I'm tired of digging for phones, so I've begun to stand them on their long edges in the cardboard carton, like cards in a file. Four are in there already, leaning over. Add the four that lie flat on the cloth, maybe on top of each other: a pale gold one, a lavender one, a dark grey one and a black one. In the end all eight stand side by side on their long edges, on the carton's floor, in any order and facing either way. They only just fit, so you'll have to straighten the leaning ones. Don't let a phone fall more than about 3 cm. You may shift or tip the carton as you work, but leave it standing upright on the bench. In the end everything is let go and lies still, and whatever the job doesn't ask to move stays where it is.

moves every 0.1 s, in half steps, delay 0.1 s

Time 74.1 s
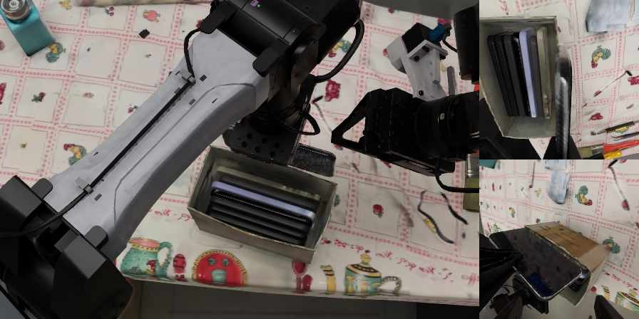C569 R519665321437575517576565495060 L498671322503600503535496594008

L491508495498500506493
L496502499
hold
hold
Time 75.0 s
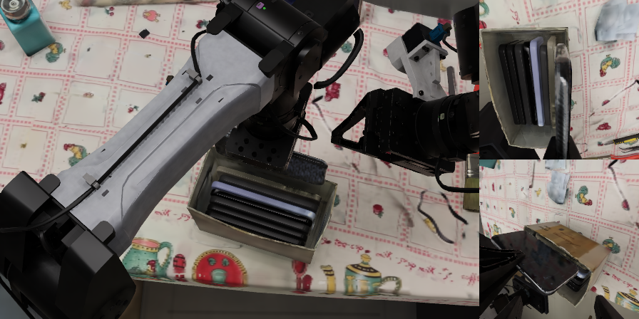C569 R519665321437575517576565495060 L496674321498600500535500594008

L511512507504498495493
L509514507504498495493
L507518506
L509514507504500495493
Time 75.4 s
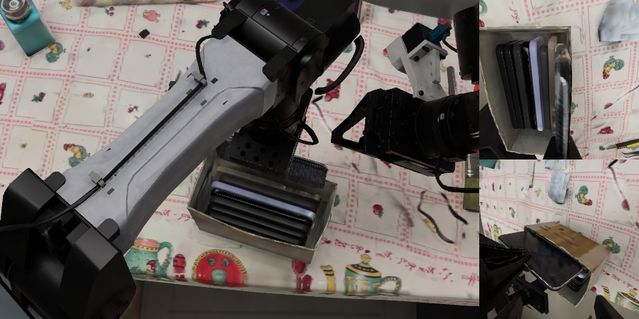C569 R519665321437575517576565495060 L497677320498600500534501594008

L510512509505500495493
L510510509506500493493
L509512507505500495493
L507512506505500495493
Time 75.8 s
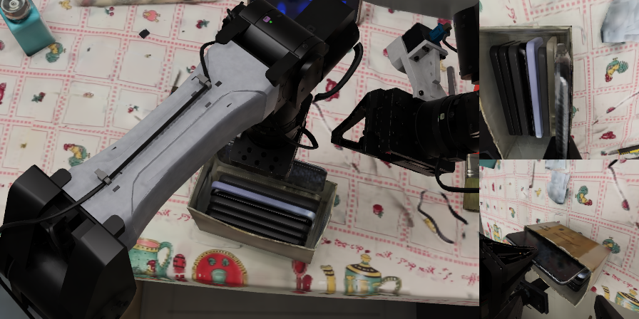C569 R519665321437575517576565495060 L497680320498600499534501594008

L509510507506500493493
L508510508506500493493
L508502508506500493493
L508500508506500493493
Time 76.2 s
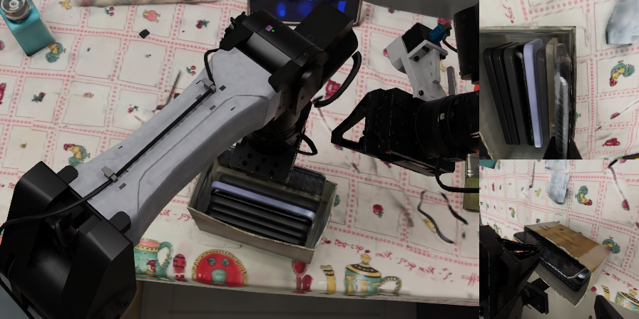C569 R519665321437575517576565495060 L497683320497600499534502594008

L508502508506500493493
L505508505505500495493
L505508505505500495493
L506508508506500493493
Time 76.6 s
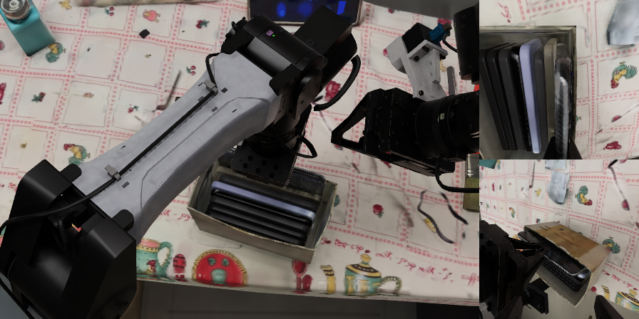C569 R519665321437575517576565495060 L497686320497600499534502594008

L508506508506500493493
L508506508506500493493
L508506508506500493493
L506508508506500493493
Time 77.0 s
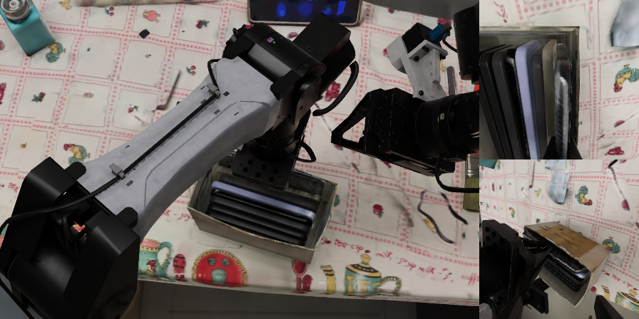C569 R519665321437575517576565495060 L497689320498600499534501594008

L506510508505500495493
L508504508505500495493
L507502506505500495493
L504504501504500495493
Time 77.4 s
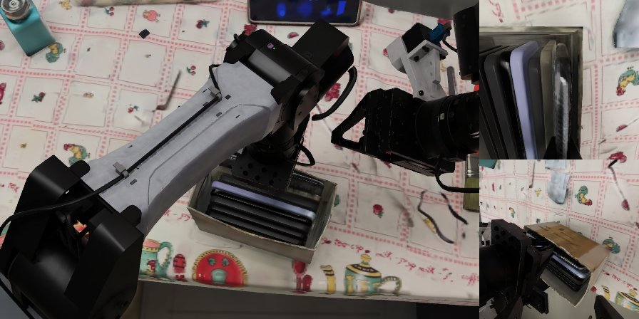C569 R519665321437575517576565495060 L497691320498600500534501594008

L502508499
L502508499
L504500499504500495493
L506496502504500495493
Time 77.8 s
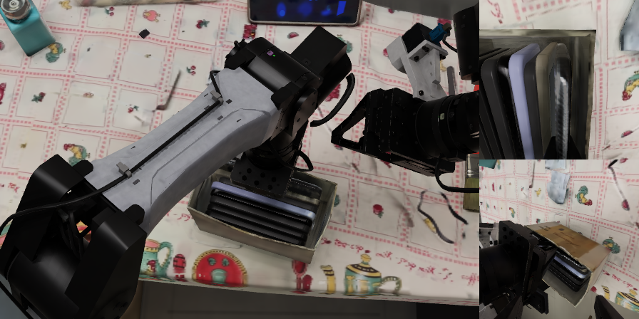C569 R519665321437575517576565495060 L496693319497600500534501594008

L506494502
L506494502
L506494502
L506494502
L506494502
L506492502
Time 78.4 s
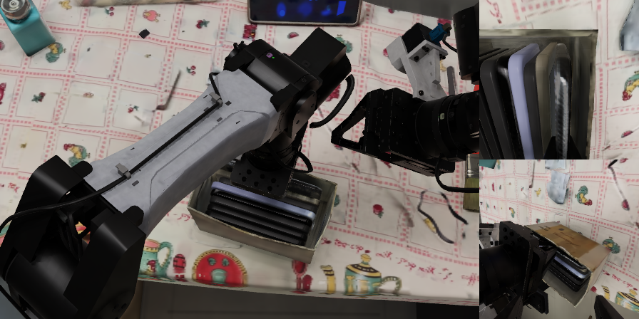C569 R519665321437575517576565495060 L496693319498600500534501594008

L504492501
L504492501
L504494501
hold
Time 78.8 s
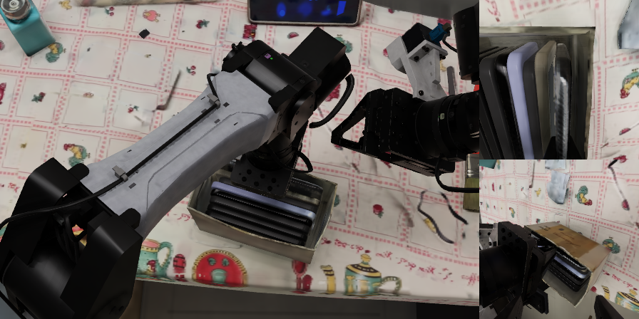C569 R519665321437575517576565495060 L496693320499600501534499594008

hold
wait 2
L500500500500500500514
L500500500500500500506
hold
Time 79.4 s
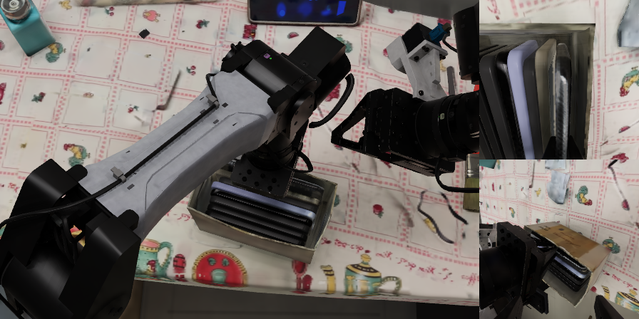C569 R519665321437575517576565495060 L497692319499600500534500594013

L502500507
L499488504
L499474504
L499434496504500499511
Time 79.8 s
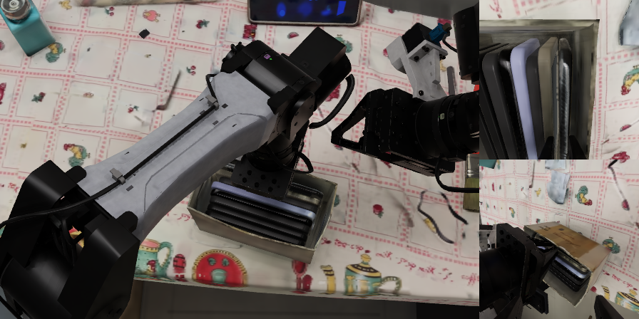C569 R519665321437575517576565495060 L497692319500600500534500594014

L497398487509500498511
L494388463522498494540
L486396438532498490536
L479442440521498498519
